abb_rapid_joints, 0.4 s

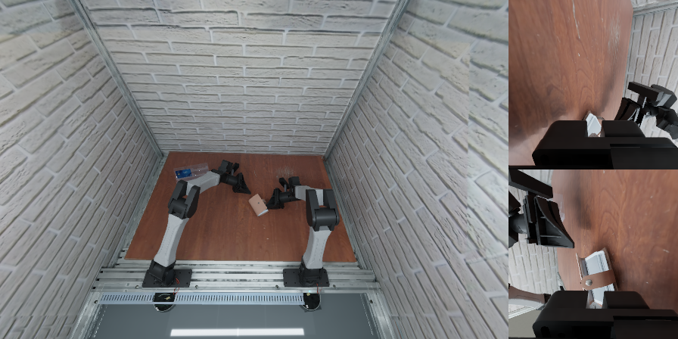R joints 2 116 64 -24 -57 13, 325 -141 46, 10 85 -52, 2 -52 -85, 0. L joints -24 142 108 -22 53 -40, 416 -46 53, -1 -86 -51, -1 -51 86, 0. Camera -118 -52 935, 62 -2 -78, -1 -100 2
T_ROB_R: MoveAbsJ [2.5,115.8,63.9,-23.6,-57.3,12.6], vmax, fine, tool0;
T_ROB_R: g_MoveTo 0.0;
T_ROB_L: MoveAbsJ [-23.6,142.2,107.5,-21.8,52.5,-40.1], vmax, fine, tool0;
T_ROB_L: g_MoveTo 0.0;

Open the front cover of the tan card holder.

T_ROB_R: MoveAbsJ [4.7,115.6,66.3,-24.0,-57.1,12.7], vmax, fine, tool0;
